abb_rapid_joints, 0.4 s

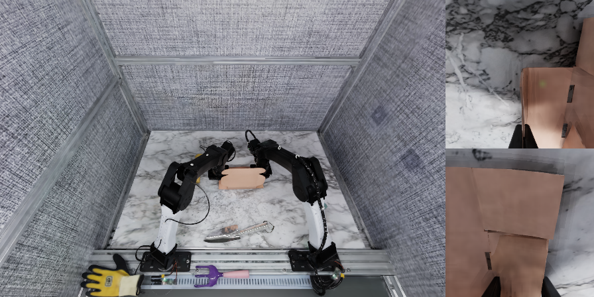R joints 25 129 102 -65 -1 23, 379 -121 16, -5 -2 -100, 4 -100 1, 36. L joints -31 122 94 -57 -4 -33, 370 93 35, 12 2 -99, 3 -100 -1, 2. Camera -124 72 881, 64 0 -77, 0 -100 0
T_ROB_R: MoveAbsJ [25.4,129.3,102.5,-65.5,-0.6,22.6], vmax, fine, tool0;
T_ROB_R: g_MoveTo 35.7;
T_ROB_L: MoveAbsJ [-31.2,122.2,94.4,-57.2,-4.4,-33.3], vmax, fine, tool0;
T_ROB_L: g_MoveTo 2.0;

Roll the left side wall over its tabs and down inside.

T_ROB_R: MoveAbsJ [28.5,129.7,106.1,-68.7,-1.5,25.7], vmax, fine, tool0;
T_ROB_R: g_MoveTo 15.7;
T_ROB_L: MoveAbsJ [-31.4,122.3,94.5,-57.2,-4.8,-34.4], vmax, fine, tool0;
T_ROB_L: g_MoveTo 0.0;
